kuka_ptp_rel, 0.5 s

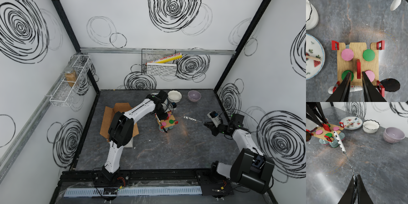R joints -27 70 39 -30 -49 -53, 288 -304 136, 62 52 -59, 65 -76 0, 6. L joints -38 120 104 -53 13 30, 359 -26 120, 13 -40 -91, -94 -33 1, 26. Camera -138 82 884, 64 -3 -77, -2 -100 2

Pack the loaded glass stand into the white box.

R: GRIP(0.0)
L: PTP_REL {A1 -0.24, A2 1.00, A3 -0.21, A4 1.26, A5 -0.22, A6 0.09}
L: GRIP(25.3)
